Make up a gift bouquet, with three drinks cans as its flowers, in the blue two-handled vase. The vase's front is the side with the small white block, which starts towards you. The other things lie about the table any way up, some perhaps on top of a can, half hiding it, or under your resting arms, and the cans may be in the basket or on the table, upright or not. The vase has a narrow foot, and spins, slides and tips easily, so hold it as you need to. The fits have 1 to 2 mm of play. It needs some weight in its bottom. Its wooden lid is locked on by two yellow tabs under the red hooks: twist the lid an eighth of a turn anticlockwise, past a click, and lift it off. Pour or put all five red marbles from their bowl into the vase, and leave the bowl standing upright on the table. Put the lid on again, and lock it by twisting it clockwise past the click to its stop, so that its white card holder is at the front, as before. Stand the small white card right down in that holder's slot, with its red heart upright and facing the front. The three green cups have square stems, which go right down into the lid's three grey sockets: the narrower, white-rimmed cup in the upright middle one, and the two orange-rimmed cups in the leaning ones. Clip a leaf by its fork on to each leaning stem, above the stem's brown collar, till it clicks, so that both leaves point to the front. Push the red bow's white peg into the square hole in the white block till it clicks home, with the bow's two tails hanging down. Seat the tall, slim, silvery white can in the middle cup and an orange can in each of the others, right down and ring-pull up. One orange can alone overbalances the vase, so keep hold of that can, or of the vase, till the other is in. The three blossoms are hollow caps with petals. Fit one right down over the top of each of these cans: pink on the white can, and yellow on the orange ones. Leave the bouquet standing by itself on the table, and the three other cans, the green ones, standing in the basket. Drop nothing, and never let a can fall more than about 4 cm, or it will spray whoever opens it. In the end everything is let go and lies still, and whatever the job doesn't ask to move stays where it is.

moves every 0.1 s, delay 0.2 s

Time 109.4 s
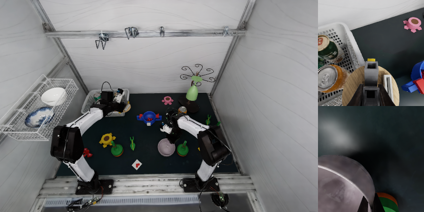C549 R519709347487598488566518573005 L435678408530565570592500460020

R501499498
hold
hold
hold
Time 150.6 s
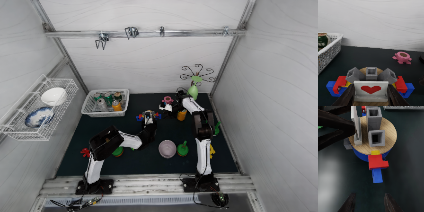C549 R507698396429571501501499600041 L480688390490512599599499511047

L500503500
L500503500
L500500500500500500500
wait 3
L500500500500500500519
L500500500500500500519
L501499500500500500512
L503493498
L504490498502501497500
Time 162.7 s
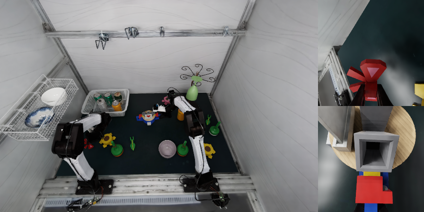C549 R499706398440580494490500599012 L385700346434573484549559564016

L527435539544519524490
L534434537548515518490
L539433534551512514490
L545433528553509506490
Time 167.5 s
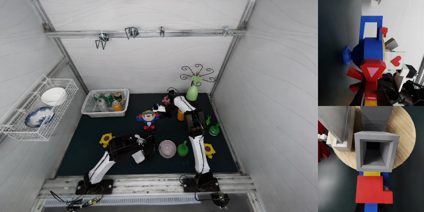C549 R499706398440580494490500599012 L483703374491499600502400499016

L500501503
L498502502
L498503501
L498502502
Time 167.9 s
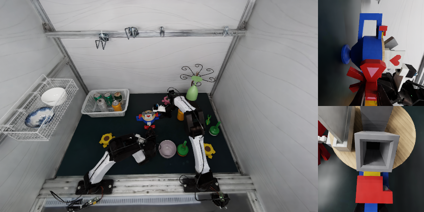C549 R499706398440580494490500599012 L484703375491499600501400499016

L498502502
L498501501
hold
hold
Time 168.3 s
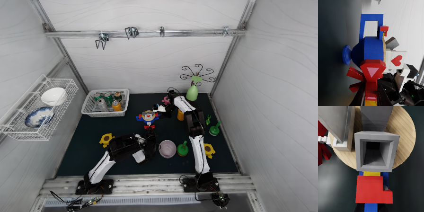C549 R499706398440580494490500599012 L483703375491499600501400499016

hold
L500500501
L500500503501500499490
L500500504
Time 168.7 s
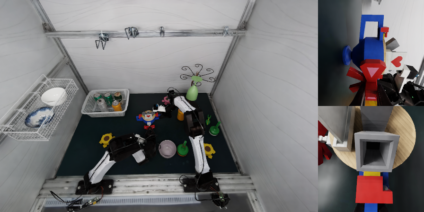C549 R499706398440580494490500599012 L483704375490499600501400499016

L500500505501499499490
L500497504
L500497505501499498490
L500498504
L500499503
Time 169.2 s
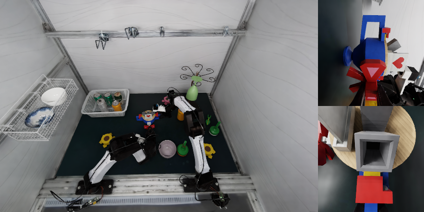C549 R499706398440580494490500599012 L483704376489499599500400499016

hold
hold
hold
L501501500499501500490
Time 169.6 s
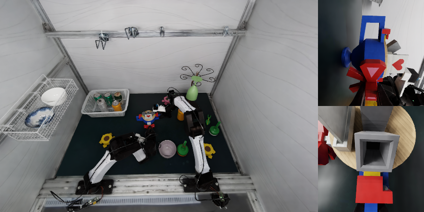C549 R499706398440580494490500599012 L483704377489499599499400499016

L501502500498502501490
L501502499496502501490
L500501499495503503490
L499500499495502503490
L499500498496502503490
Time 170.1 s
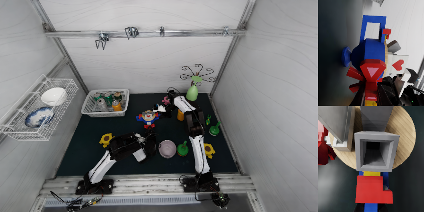C549 R499706398440580494490500599012 L483703377489500599497400499016

L500500496497502503490
L501500495498503503490
R500500498 L500499497498502503490
R500500496499499500490 L499499500498502503490
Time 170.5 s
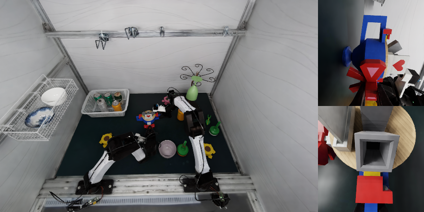C549 R499706398440580494490500599012 L483703377489501599497400501016

R499501492497498500490 L497499505498501503490
R499502489496498500490 L496498509499501503490
R499502490496498500490 L496498508499501503490
R498502488495498500490 L496498509
R499503485494497500490 L495498509
R499503484494497500490 L496498509
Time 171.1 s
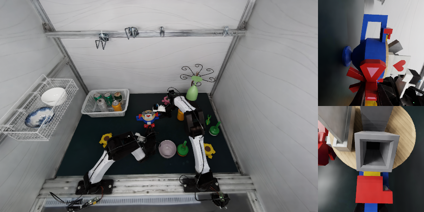C549 R498706399440580495490499599012 L483703378491502600497400501016

R499503483493497499490 L496498508
R499503483493497499490 L496498507
R499503483493497499490 L497498505
R499502489496498500490 L498498502
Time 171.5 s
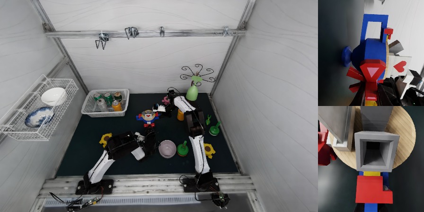C549 R499706398440580494490500599012 L483703380491502600497400502016

R500501492497499500490 L499498501
R500501494 L500499501
R501501497499499500490 L501499500
R502500500500500500490 L502499499499501503490
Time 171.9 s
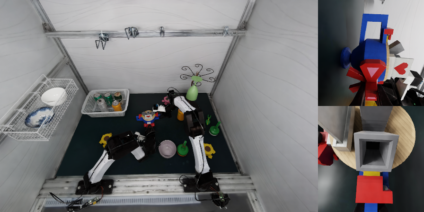C549 R499706398440580494490500599012 L483703380491502600497400502016

R502500501 L503499498499501503490
L502500498499501503490
L502500498499501503490
L502499498
L502499498
L502499498
L502500498
L502500498
L502499498
hold
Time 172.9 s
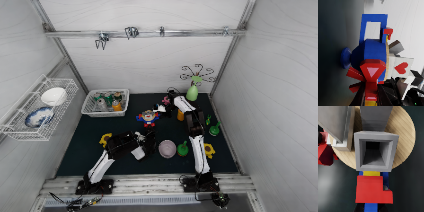C549 R499706398440580494490500599012 L483703379491502600499400502016

hold
hold
hold
hold
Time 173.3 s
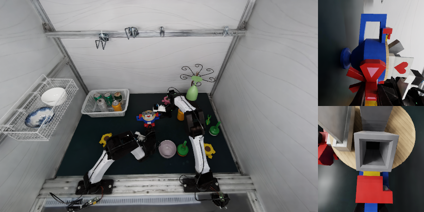C549 R499706398441580494490500599012 L483703379492502600500400502016

L500501499500500500519
L500501500500500500519
L499501500500500499516
R500502503 L500497500
R500503503 L500497500501500497500
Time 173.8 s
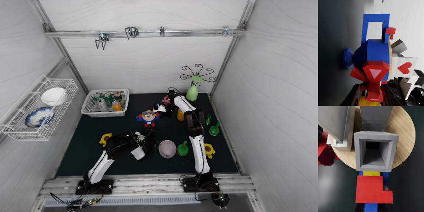C549 R499705398440580493489500599012 L483704379492504600502400504033

R500503502 L501496500501500497500
R500503502501501500530 L501496501501500497500
R500503502500501500530 L501496501501500497500
R502504501500501498523 L500496501501500497500
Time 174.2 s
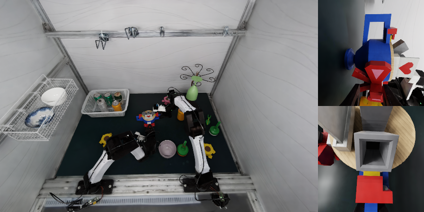C549 R498705398439579493489500599018 L483704379492504600502400504033

R507509501500502495500 L501496500
R508510500500502494500 L501496500
R508510500500502494500 L501496500
R508504496499500495500 L498493497502499497500
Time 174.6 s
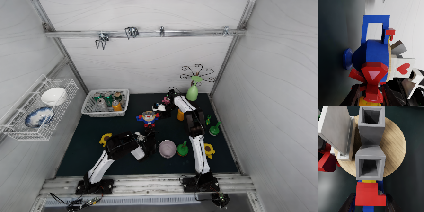C549 R497703399436576494489498599041 L483704379492504600501400504033

R508496493499498497500 L496490494502498495500
R511489493499498498500 L495491488502497496500
R513484494 L495494483501497497500
R518482499500499497500 L498497478
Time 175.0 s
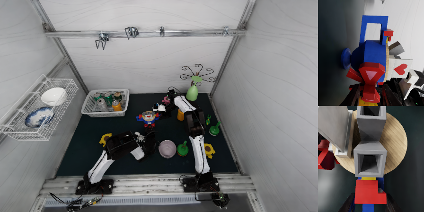C549 R498703398438578493488499599041 L482702378491503600498400502033

R521482502501500496500 L499500477
R522491499499505492500 L499499481
R523501494496509489500 L497499485
R524508490495514485500 L496499491
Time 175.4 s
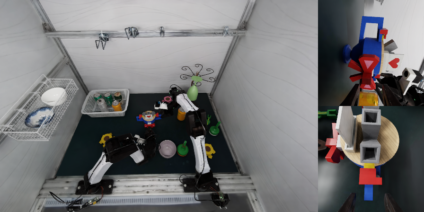C549 R503698399439579496490497599041 L483702372492502600497400502033

R525512489494518482500 L495500495
R530514487495523479500 L496500497
R533513487496526477500 L496500498
R537511484496531476500 L499503498499500503500
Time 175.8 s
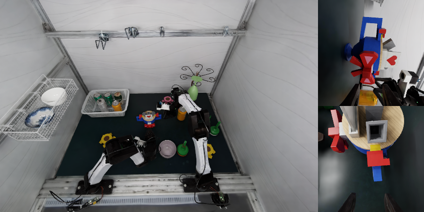C549 R510699395452588499505504600041 L483702370490502600496400502033

R539508484497535476500 L502506499498501505500
R543507482499540476500 L502506499499501505500
R547505481500544477500 L502506499499501504500
R549501482502548478500 L502505499499501504500
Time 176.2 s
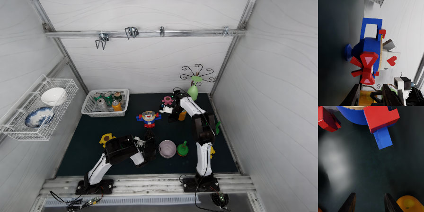C549 R521701387474596506536503593041 L483702370490502600496400502033

R550498485503551480500 L502505499499501504500
R550495487505554483500 L502505499499501504500
R550493488507556485500 L502505499499501504500
R550490490509558488500 L502505499499501503500
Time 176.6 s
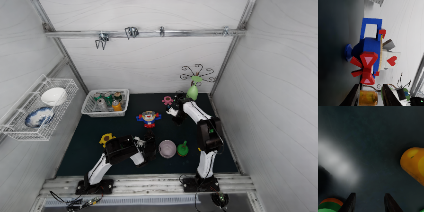C549 R534699381498599514573492568041 L483702370490502600497400502033

R551487492511559490500 L501505500499501503500
R553485494512560491500 L501505500
R553484494512560492500 L500505500
R554484495514560493500 L500505500
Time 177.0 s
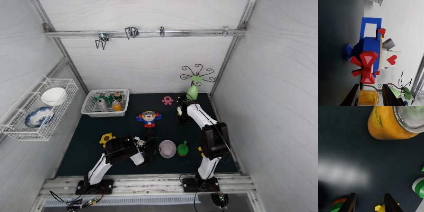C549 R547694379515597521597481518041 L483702370491502600499400502033

R555482496516560493500 L500505500
R556479497519560493500 L500504500
R557476498522559492500 L500503500
R558475499524557490500
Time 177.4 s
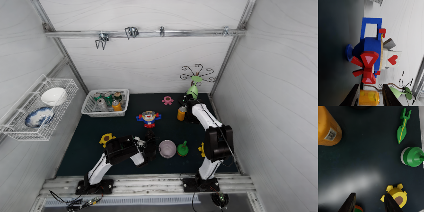C549 R562690379531593519589479460041 L483702370491502600500400502033

R559475498525555488500
R557478497524549487500
R556482496522544486500
R549488497518534487500
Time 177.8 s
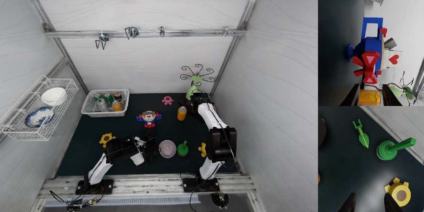C549 R578684378546587517553488416041 L483703370491503600500400503033

R543494498515526488500
R533501500509516490500
R526506500504510491500
R519506500502505492500
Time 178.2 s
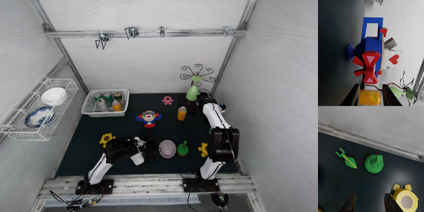C549 R590682377556581515526499404041 L483703370491503600500400503033

R515507500500504493500
R513505499499503494500
R511502500499502494500
R510502499498502494500
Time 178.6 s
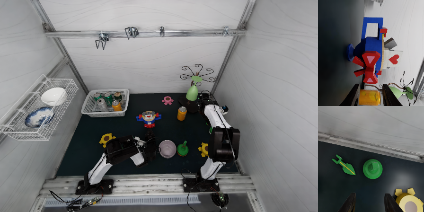C549 R593684377558580515523501403041 L483703370491503600500400503033

R509502499498502494500
R509502498498502494500
R509502498498502494500
R508502498498502495500
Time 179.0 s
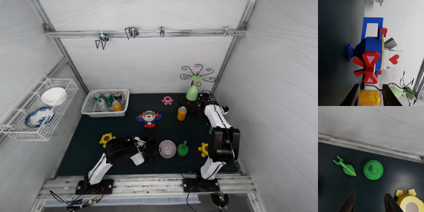C549 R593683378559580515523502403041 L483703370491503600500400503033

R506503499498501496500
R504503500498501498500
R502504500
R501504500
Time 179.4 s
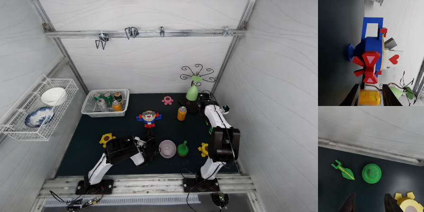C549 R595683377562577514522500402041 L483703370491503600500400503033

hold
hold
hold
R500498503501495500500
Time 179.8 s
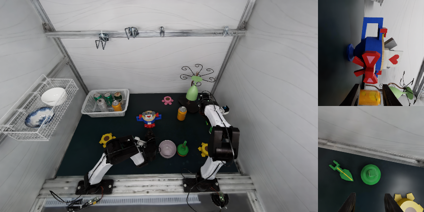C549 R595684377563577513521499402041 L483703370491503600500400503033

R500496506502490500500
R503499506503483500500
R505498505504478500500
R509499506505477501500
R510500511506478501500
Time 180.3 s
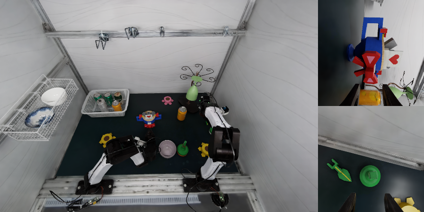C549 R597687376562577517530496405041 L483703370491503600500400503033

R509506515505483501500
R506509516504487501500
R503507517504491502500
R502506515504493502500
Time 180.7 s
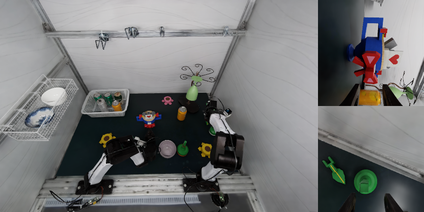C549 R602691375559577525542497409041 L483703370491503600500400503033

R501508512503495502500
R501509510502495502500
R500509509502496502500
R501508509502496502500
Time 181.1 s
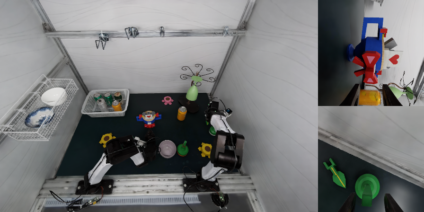C549 R604693377558577527545498410041 L483703370491503600500400503033

R499506508502497502500
R499506507502497502500
R498506506501497502500
R498505505501497502500
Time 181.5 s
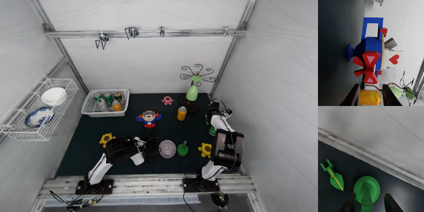C549 R605695378558577527545497410041 L483703370491503600500400503033

R497504505501497502500
R497502506502497502500
R497501505502497502500
R497501505502497502500
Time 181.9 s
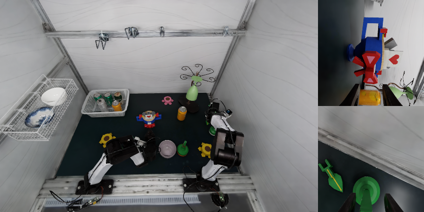C549 R606695378558577526544497410041 L483703370491503600500400503033

R497502505502497502500
R497501505502497502460
R497500504501498501460
R498499503501499501481
R500499501501500500488
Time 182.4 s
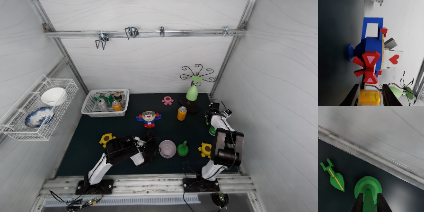C549 R605696379556578528546499411012 L483703370491503600500400503033

R500499501501500500489
R500499501500500500489
hold
hold
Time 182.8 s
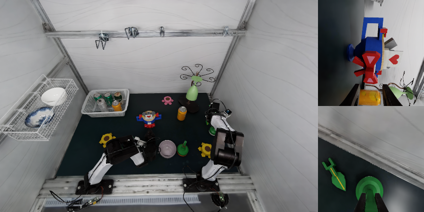C549 R605696379556578529547499412012 L483703370491503600500400503033

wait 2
R500491500501501500490 L500496499
R499483500503502501490 L500493498500501499500
R491476502504500503490 L500485495501503497500
R484470505507498504490 L500475493501504495500
R471468503511496508490 L503460490502507491519
R461467501514494511490 L507450489503509488519
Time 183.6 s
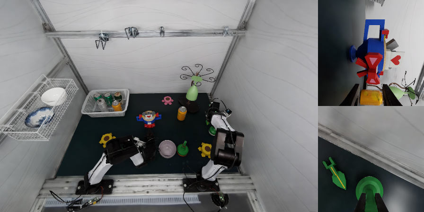C549 R604694379554579529547500412012 L482704368492504600502400504033

R449467502519491517490 L511446490504512483540
R442471501521489521490 L515446492504513481535
R431474498523488528490 L524450498504516479522
R423473498524487534490 L533451502505518478505
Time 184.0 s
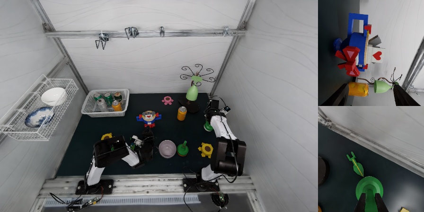C549 R591684380541578546554520418012 L483689366501501600488401501084

R418469500524486541490 L542460507506519482500
R416465503523485545490 L548465511507519486500
R415466510518483547490 L544474514507517492500
R414468514514481548490 L537487517506513499500
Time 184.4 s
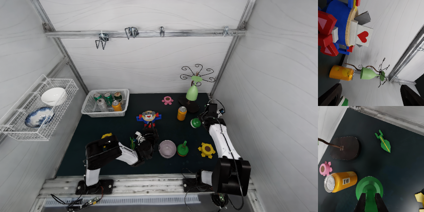C549 R569676378507575566551554433012 L494678366517495598471404500088

R415472519508478544490 L523493517505508501500
R417475522505476540490 L515491517504504500500
R425480522502477531490 L509488514504502499500
R434478521503479525490 L506487512503502499500
